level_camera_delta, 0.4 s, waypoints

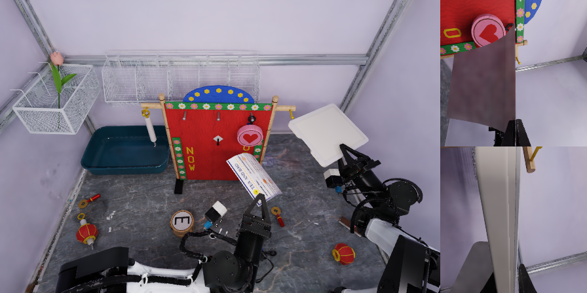R 368 510 450, -43 -22 87, 19 -97 -16, 14. L 106 501 277, 30 -22 93, 4 -97 -24, 1. Camera 817, 1 75 67, 100 -2 0

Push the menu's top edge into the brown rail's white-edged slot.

R533561496476527557486 L500500500500500500499
